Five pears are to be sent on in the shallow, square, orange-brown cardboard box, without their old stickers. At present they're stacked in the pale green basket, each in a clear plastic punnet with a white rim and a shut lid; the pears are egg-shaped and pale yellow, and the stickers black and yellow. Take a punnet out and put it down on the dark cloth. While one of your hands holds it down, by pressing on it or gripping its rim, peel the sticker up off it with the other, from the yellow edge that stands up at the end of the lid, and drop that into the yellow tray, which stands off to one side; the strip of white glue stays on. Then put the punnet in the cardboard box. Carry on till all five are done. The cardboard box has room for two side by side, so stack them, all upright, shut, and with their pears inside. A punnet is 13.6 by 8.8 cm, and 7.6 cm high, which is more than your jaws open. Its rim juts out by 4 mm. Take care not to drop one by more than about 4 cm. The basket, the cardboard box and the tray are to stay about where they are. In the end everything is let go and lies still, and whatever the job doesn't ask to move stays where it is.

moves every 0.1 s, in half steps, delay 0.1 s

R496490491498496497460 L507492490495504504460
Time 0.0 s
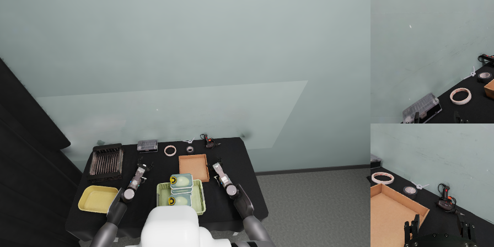C549 R537789420465512593588470537070e585759283 L422785420530504595588537471071e383759276

R488482481494490492460 L515484476492508506460
R476456458487478482460 L532460450484516515460
R467436437479470476473 L546446428474524522472
R459412423477462470485 L559422412471530525484
R453406415476458465495 L563416404471532527494
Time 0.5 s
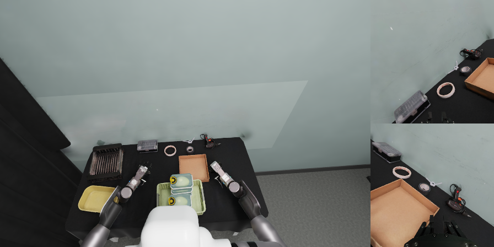C549 R531780409452530583575465556015e594751282 L430778409541525588578540453015e375752274

R453398415477458467500 L566410402472534529500
R453396415477458467500 L565408403469534529500
R449406416475456464500 L568414408467536530500
R440416418475454464500 L575416410469538531500
R438438432480458467500 L577436426470536530500
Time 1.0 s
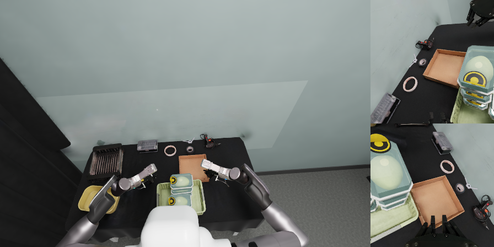C549 R516758383441569542530470591012e605731293 L449759379552567553544532416012e365734286

R435458441481462472500 L580454439472536529500
R450478460485472481500 L559474462480524520500
R467484480493482488500 L537482482490514513500
R487496492497494492500e494476522 L515494494495506506500
R494498499e502482506 L504496502e499484508
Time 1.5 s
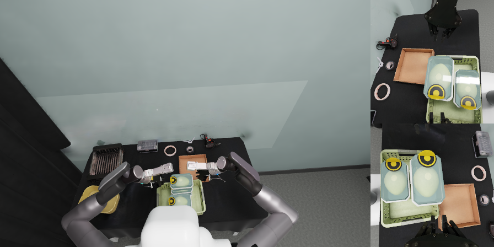C549 R506753373447582521506478597012e600724309 L461753369549582531523522405012e370723307

hold
hold
hold
R501512502 L500514503
R500526500 L500526500
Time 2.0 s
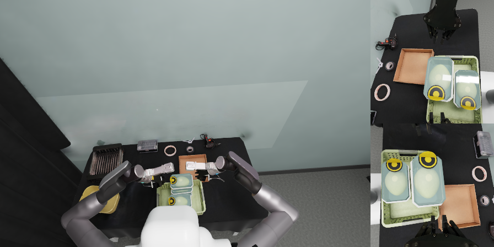C549 R506753373447582522505478597012e600723310 L462753369549582531522522405012e370722307

R499552498 L500552497
R499570498 L502570499
R495574494e505512486 L507576492
R492568493e502512489 L510570493e500518487
R486548495 L519550495e506510501
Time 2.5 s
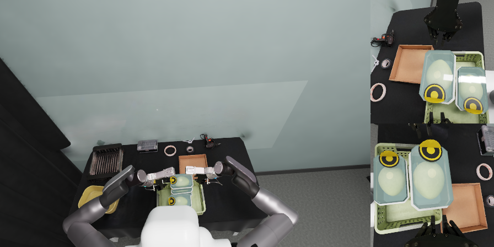C549 R505768373447582522506477597012e600726308 L463768370549581531522523405012e370728305

R476532495 L523534497
R472514493 L526514498
R474506492 L522506499
R480484493 L519486498
R486466495 L513468498
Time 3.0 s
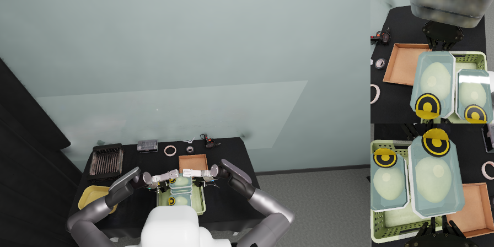C549 R501773373449583522507478597012e598729309 L466773370547583531524522405012e372730306

R486456495501496504500 L513456498
R486454495501496504500 L512454499e495468514
R488470494 L512470496502506496500e494474509
R487484492502494503500 L510486497
R487492490 L510496493
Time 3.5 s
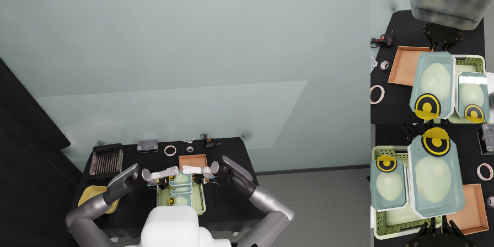C549 R501766374448583523507478597012e598726311 L466766371548582531524522405011e372725309

R488494491 L511494494
R488494491 L511494494
R488494491 L511494494
R488494491 L511496494
R488494491 L511496494
R488494491 L511496494
R488494491 L511496494
R488494491 L511496494
R488494491 L511496494
R488494491 L511496494
R482488496 L504488499
R474482502 L496482505
R447484520500498503500 L468484524
R425488534 L447490540
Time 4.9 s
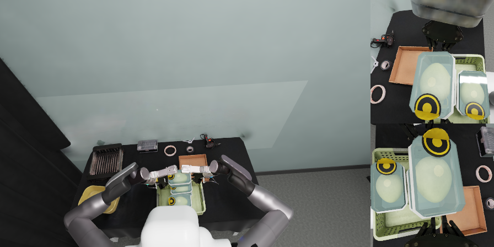C549 R498764376448583523508478597012e593727316 L463764373549582530522522405011e370722307

R398490547 L421494558500504500500
R385492557500498503500 L408494567e473458478
R379492559 L400494571
R380490561501498502500 L400494571502502499500
R380494561501500502500 L402498572502504499500
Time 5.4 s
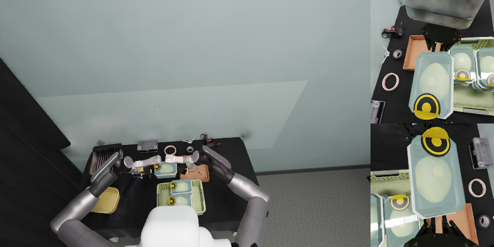C549 R476764391449583523509479597012e574727330 L441764388549582529520522405011e365715303

R380496561 L402502572
R390520556 L411524568
R398540555501500502500 L420544563499502498500
R423578534 L444578542
R442600519 L463604531
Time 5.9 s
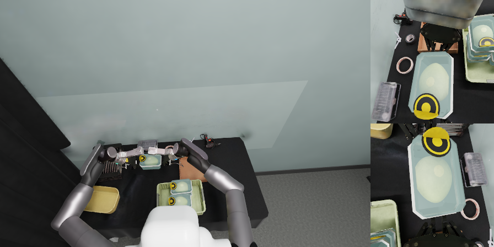C549 R450772408448582526511477597012e546727338 L414772406549582529518523404011e367716306

R470622503 L490624510
R482626493 L503628500e517532509
R489618488e472530483 L511618494e518530511
R489606488e469524486 L511608494
R491576492 L513578498
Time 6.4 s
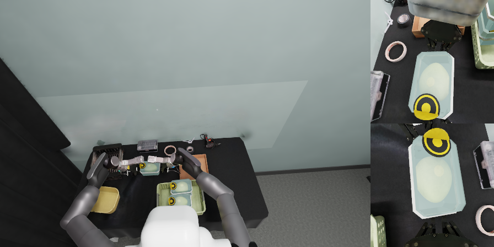C549 R447802410449582525511477597012e536734335 L412802408549582528518522404011e371723309

R490556490 L512556496
R488534494 L510534500
R490524493 L510526500
R495510494 L500512500
R501500494 L488502501
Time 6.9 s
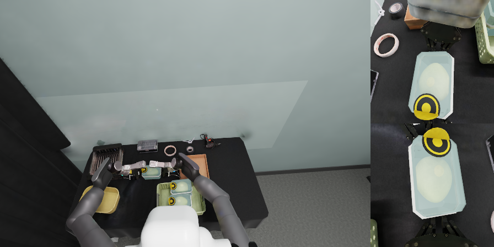C549 R447812409449582524511478597012e532737333 L412812407549582528517522404011e374727310

R509494498 L481490502499494496511
R516496498 L477482503497486492511
R519488498497506502525 L481470502490468487507
R518480497494512505525 L488462501485452484500
R507460500493518508515 L494456502484446482500
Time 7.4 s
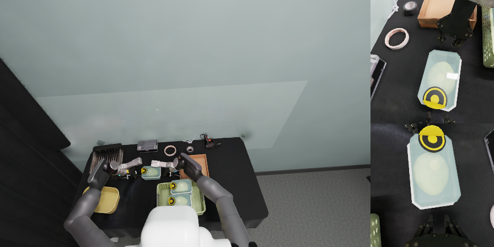C549 R451809409448582525515480597034e537738333 L407807408550580533540512409021e371726307

R500450500492524509500e531498504 L496454501483444481500
R489444498490526510500e520498503 L497456500481444479500
R488446501490528510500 L500458497481442479500
R469456499491526512500 L505468494480442480500
R458474494492522509500 L512474489481444479500
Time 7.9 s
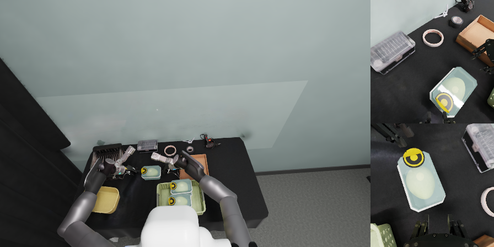C549 R449797410449580531540490591035e539739333 L406796407543579545582487444021e368728301

R440488490492518509500 L518484487481444479500
R431496492492518509500 L522492483481442479500
R438502492492516506500 L528496484483448481500
R446500491492512506500e456488498 L530500480484454482500
R465500494494508505500e479482506 L523500487489468486500
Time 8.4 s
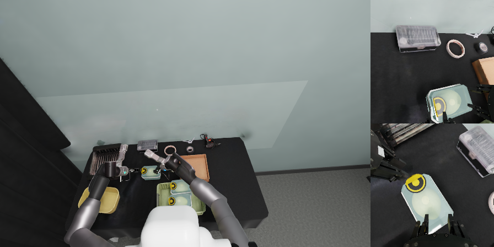C549 R436796409449579533553499585035e529740331 L409794405532580551594468490021e371737297

R483498501 L517502492493482490500
R491498502 L508500497498492497500e490488497
L506498498e486482498
hold
hold
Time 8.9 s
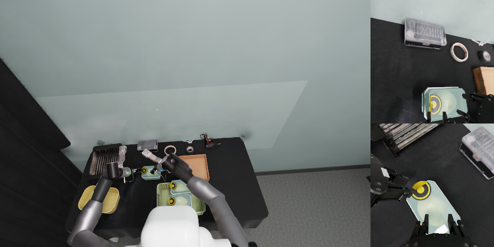C549 R433796408449580533555500583035e526736332 L412794403530580551593463503021e373741296

R498506501 L505506506
R498512501 L508514511
R500518500502502499500 L511522514
R500520500 L512526516e502492516
R500518497 L511522514e499488516
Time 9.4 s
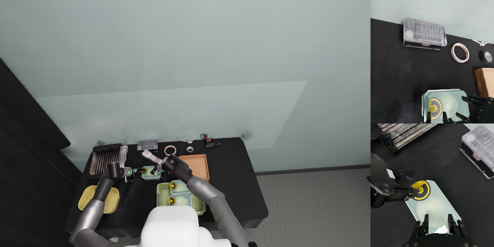C549 R432798408449579534556500583035e526736332 L413797405531580551593463503021e374741297

R503516500 L506520511
R500508500 L503510508500500500479
R501504502 L504504502499500498479
L501500502500500500489
hold
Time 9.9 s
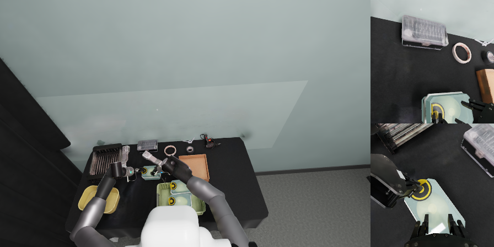C549 R432801408449579534556500583035e526735333 L414801407530580551593463503002e374740300

hold
L503498500
L507486502
L511472504
L513464508
L513460510e493478510
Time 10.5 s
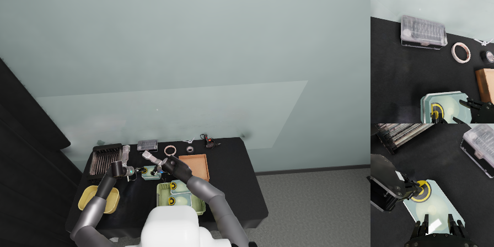C549 R432801408450579535556500583035e526734333 L416797407531581550593463503002e374739301

R500490500 L505470506e488476507
R500476500 L492484503
R498478501 L494496499
R500488503
R501496502 L496502498
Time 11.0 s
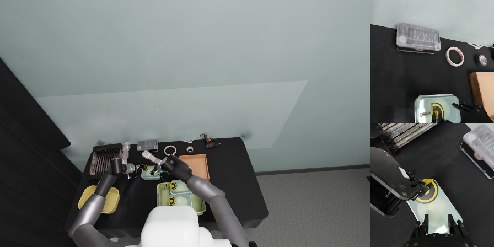C549 R432798408450579534556500583035e527734333 L417793409531580551593462502002e373737302

L496502498
L496502498
hold
hold
R501494502 L484502489
R503490500 L471500479
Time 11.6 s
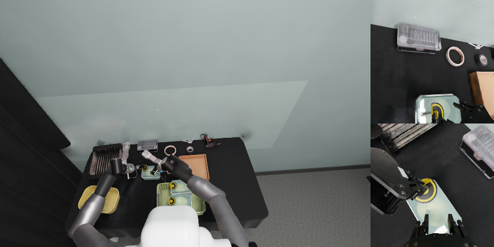C549 R432798408450579534556500583035e528734334 L416793408531580551593463502002e371735299

R511488502506494498465 L438502454
R518490504509488496465 L412500437
R529500505514484492479 L385502422
R536504505517480489500 L379502416e440426408
R544510502520476487500 L373502413e449414410
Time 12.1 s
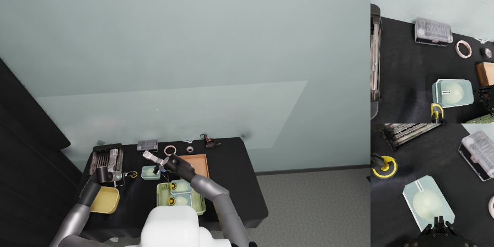C549 R437796409450579536548491587000e533733335 L398792394532579551592461502002e362728286

R551510504525474486500 L373504408
R548510504522474486500 L375510409
R545510503518476487500e546476510 L377512410
R535506503516482491500 L403544428
R532506503513486490500 L426572448
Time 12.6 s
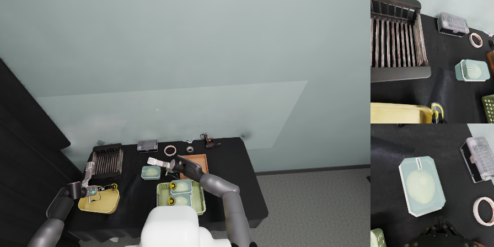C549 R447798410450577539527471592000e545730337 L368793374532579552593462501002e354708268

R520504500508490494500 L469570469
R511502502505494496500 L488554487
R504502499 L502526499500500497535
L500508497499498498535
L497500500500498500526
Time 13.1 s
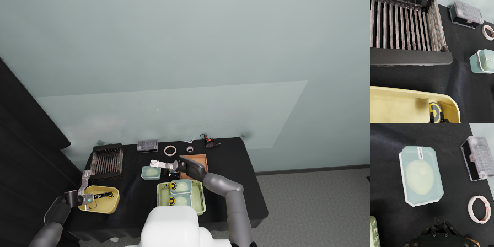C549 R451799410450577541520465591000e549729338 L362805368531580551593462503019e354709268

L500500500500500500508
hold
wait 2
L500490500502506503500
L501480502505514506500
L507460510512528513500
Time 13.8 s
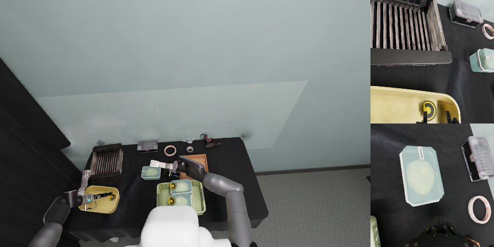C549 R451799410450577541520465591000e549729338 L362804368532580550593464498036e354708268

L517444519519538518500
L540450540524546522464
L560464555527554525464
L584480571525556523477
L595488581525556523500
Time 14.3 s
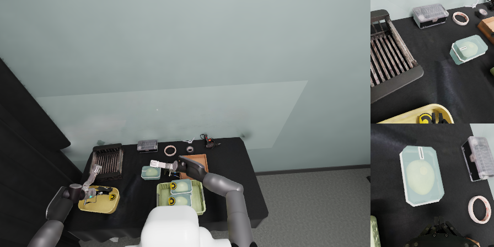C549 R451799410450577540520465591000e549729338 L372796377536579550587490453000e355711271

L602490588526556521500
L601492589526554521500
L598496586527554522500
L599496583525556523500
L586506573521550521500
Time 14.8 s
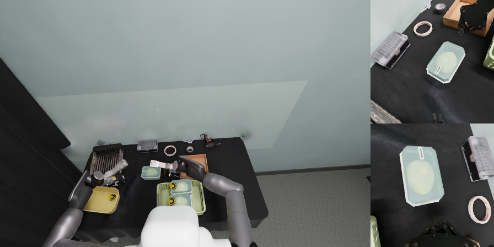C549 R451799410450577540520465591000e549729338 L393796396543577547555519419000e360724284

L576512567521544517500
L549516545514530512500
L532512529508518507500
L512506513504508505500
L505500506
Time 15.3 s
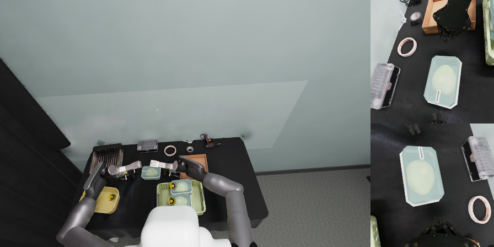C549 R451799410450577540520465591000e549729338 L407799408547577544526535410000e367730297

L500498503
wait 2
R500512500 L501512502
R500526500 L501526502
R496550498 L506550498
R490566497 L508566497
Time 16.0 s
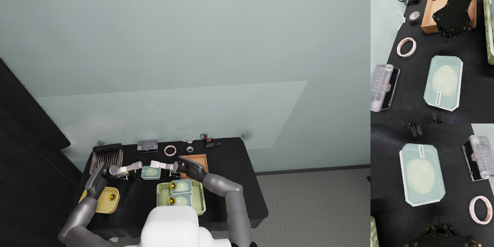C549 R451802410450577541520464591000e548730337 L408802409547577545525537410000e368731298

R482554496 L519554495
R475536497 L526536498
R470516497 L527516499
R475508497 L525508496
R479488496 L523490497
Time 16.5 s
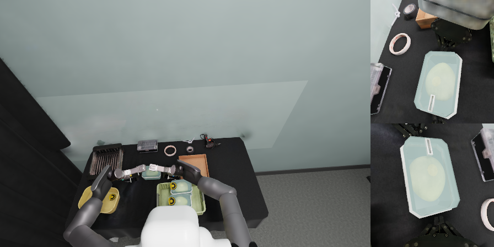C549 R447812410452577541520464591000e541733336 L411811409545577545526536411000e370734300

R484470495 L520476497
R495438496 L528442504
R506414501 L537416509
R539418515 L571416521505504496500
R564434522 L596432527503504498500
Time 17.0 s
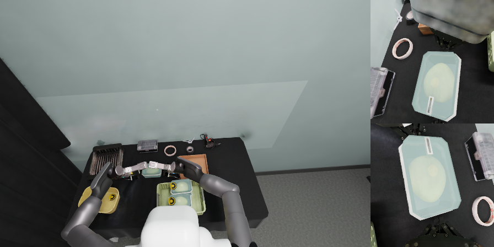C549 R452800411452578541520464591000e548729337 L416800410544578544527535410000e371733302

R596466530 L627462532502504496500
R608484533 L641482536502504496500
R617494534501498502500 L647494534502506496500
R615496533 L645494535e580528559
R615494533e560496480 L644494534e589524558
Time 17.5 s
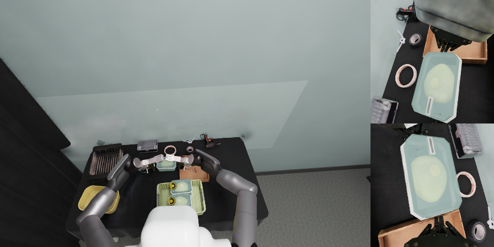C549 R478796419451577540519464591000e565724336 L442797418545578544526536411000e382735313

R618496536e551500478 L647492531
R615496536 L644492534
R615498536 L644492534
R603498533 L630492529
R587496529 L615490526
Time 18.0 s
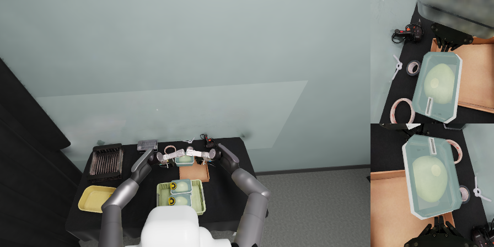C549 R513797429451578540519464591000e577722332 L477798428545577544526536410000e406737326

R553494520 L581490517
R530494513 L557490509
R505494506 L528494504
R494496502 L517494499
R488494501 L512492499
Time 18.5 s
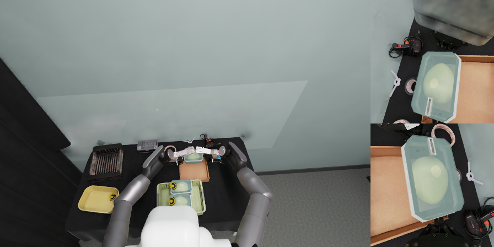C549 R522797431452578541519464591000e578722331 L488797430546577544526536410000e418735330

R488494501 L510492500
R488494501 L510492500
R487494500 L510494500
R489496498 L509496498
R489496498 L509496498
R489496498 L509498498
R490496500 L507498500
R490496500 L509496498
R489496498 L508496497
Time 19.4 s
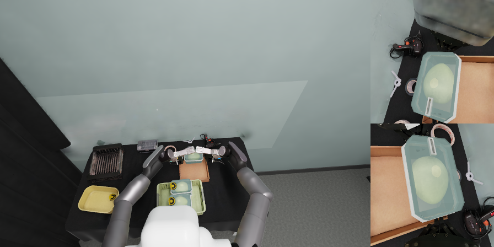C549 R522797432452578541520464591000e578722331 L488797431546577544526536410000e418735331

R490496497 L508496497
R490496497 L508496497
R489496498 L508496497
R490496500 L508498497
R490496500 L508498497
R489508498 L508508497
R489518498 L508518497
R490542497 L508544497
R492560496 L509560496
R491558494 L508558491
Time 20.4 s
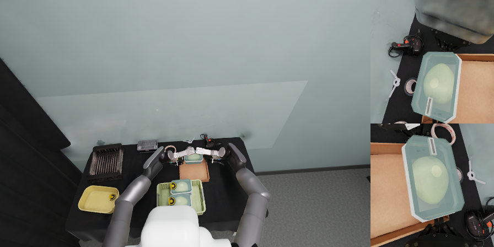C549 R522802432451577541520464591000e576724332 L488802431546576545526537411000e419736330

R489544496 L507544492
R490530497 L506530495
R490524497 L509524496
R502512499 L498512494
R512502499 L485502494
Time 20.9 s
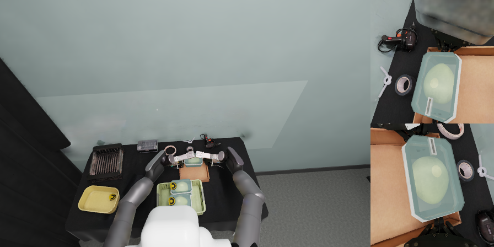C549 R522811432451577541520464591000e571728332 L488811431546577545526536411000e422738329

R519482498 L479476496
R528468501 L474458499
R525430506 L481416505
R515402503 L486384505
R510386500 L489366506
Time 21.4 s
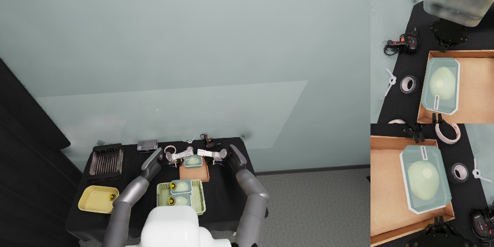C549 R524798431450577540519465592000e578723330 L486795429548577543525535410000e414735330

R510386493502500499500 L485368504e466444518
R498414461497498500514 L475400477498498501514e451460505
R489440436494496499513 L461432452498498504513
R480470405492492496510 L451472412492500503510
R474480389490492497500e554498452 L444492390490502500500
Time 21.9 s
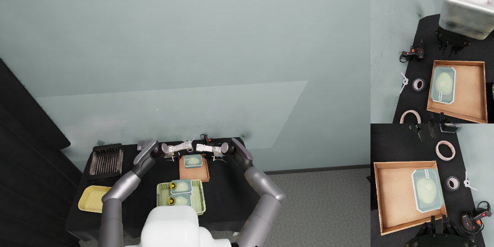C549 R520779421448578536515468593012e589714325 L483773421548578542524534409012e403728330

R469486383490492497500e548504451 L437508377490502500500
R468488381492492499500 L437508374490502500500
R468490381490492500500 L439508373488502501500
R470490382489494498500 L437506374488502501500
R474492397490494497500 L442506384490500500500
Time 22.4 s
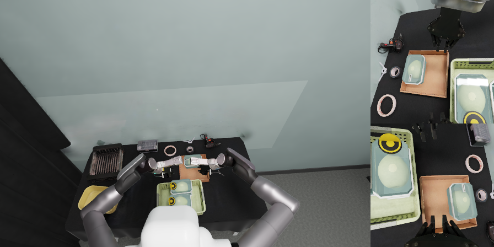C549 R510775390446581524507476597013e599713315 L470772389550581532521525405012e382731315

R477492410493494498500 L446506396491500502500
R488496441 L458506429494500502500
R495498464497498500500 L470506457
R505502486 L481506482
R509504498 L486506495
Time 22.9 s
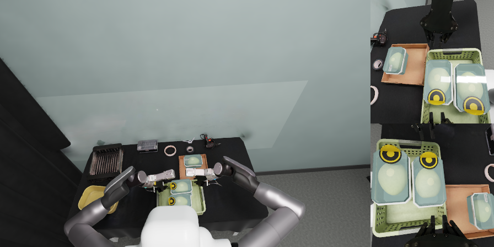C549 R504772372445582517502481598013e603712311 L462772369551582527519520404012e370731302

R510506503 L487506502
R510506503 L490504503
R510504503 L490504503e497490502
R507504502 L490504503
R504502502 L491504504
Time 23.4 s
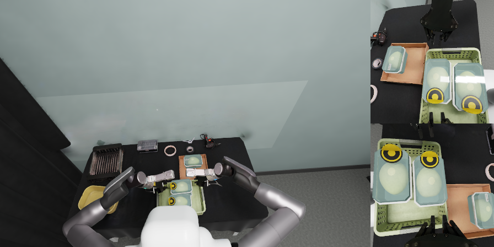C549 R504773372446582517503481598013e603712310 L461773369550582527520520404012e369730301

L497502502
hold
R501512502 L499514498
R501524502 L500526500
R499548498499502498500 L499550498496500501500
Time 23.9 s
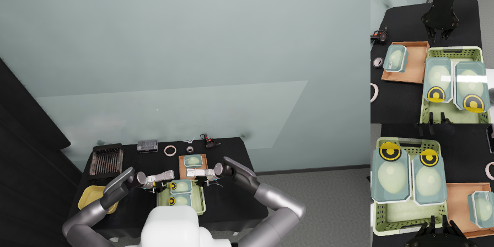C549 R505774373446582518503481598013e603712310 L461774369550582528520520404012e369731301

R496566498 L500566497
R491570494 L508570497
R488566494 L512566496
R480546493 L520546497
R472528493 L526530498
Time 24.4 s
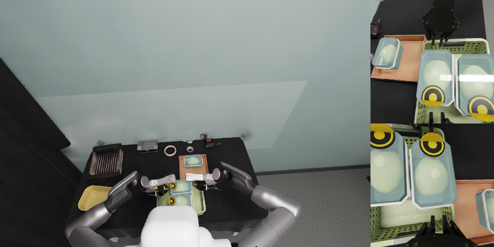C549 R503790373447583518504481598013e601717312 L462790369549583527520519404012e371736300

R472512496 L527512499
R475506497 L522506499
R480484493 L518486497
R484466492 L513466498
R486454495 L513454500
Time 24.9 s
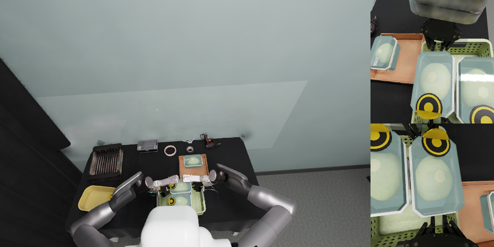C549 R501791373448584518505482598013e599719314 L465791369548584526521518404012e374737302

R486452498 L511452502e495476516
R488468497 L512468499e496480511
R486482495 L510484500
R487492492 L511494494
R487492492 L509494496
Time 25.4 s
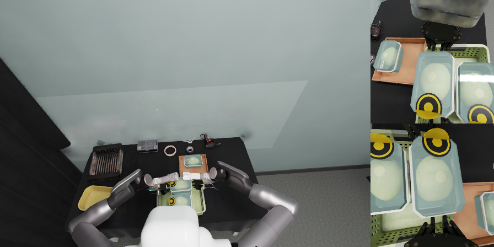C549 R501785373448584519505481598013e599717314 L465784370548583527521519404012e373734304

R487492492 L509494496
R485492494 L512494496
R488492494 L510496497
R488492494 L509496496
R488492494 L509496496
R488492494 L510496497
R488494494 L510496497
R488494494 L509496496
R488494494 L509496496
R488494494 L510496497
R488492494 L510496497
R488494494 L509496496
R480486500 L501488502
R471480505 L493482508
R441482525501498502500 L465484529
R417486543 L440488546
R391486555502500503500 L412492562502504499500
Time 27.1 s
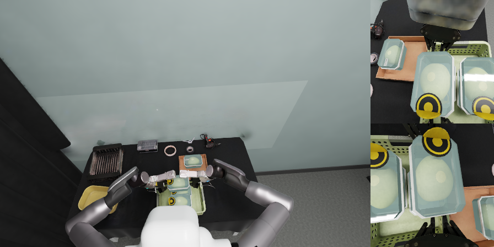C549 R493784378449584518505482598013e591718321 L457783375549583526521518404012e370730303

R378488565 L400492571
R372488567501500504500 L394496575500502500500
R374490568 L396498574
R375498567502500503500 L397506573499504498500
R377504566 L396512571
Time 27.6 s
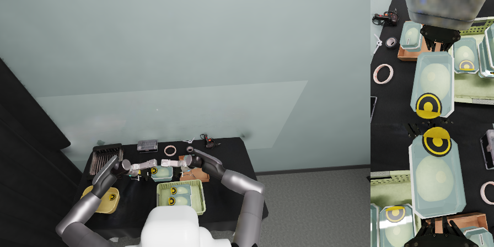C549 R465784396449584520508481598013e565721336 L429783394549583525517519403012e367725302

R394540555501500502500 L414544563
R408568547 L430572553500502497500
R441594525 L462598529
R462604509 L482608513e527522522
R482588499 L503588500e521516517
